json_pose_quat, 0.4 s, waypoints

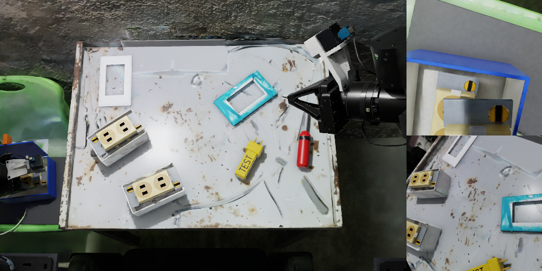R 280 -132 844, 27 76 -58, 63 -60 -49, 0. L 247 517 364, 6 -27 -96, -96 -27 2, 39. Camera -1 -8 1504, 31 4 -95, 1 -100 -3
{"right": {"position": [0.280, -0.132, 0.844], "rotation": [0.368, -0.854, -0.251, -0.269], "gripper": 0.000}, "left": {"position": [0.247, 0.517, 0.364], "rotation": [0.090, 0.790, -0.598, 0.103], "gripper": 0.039}}

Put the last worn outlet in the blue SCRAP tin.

{"right": {"position": [0.279, -0.132, 0.844], "rotation": [0.367, -0.855, -0.249, -0.270]}, "left": {"position": [0.254, 0.522, 0.343], "rotation": [0.076, 0.790, -0.599, 0.107], "gripper": 0.029}}
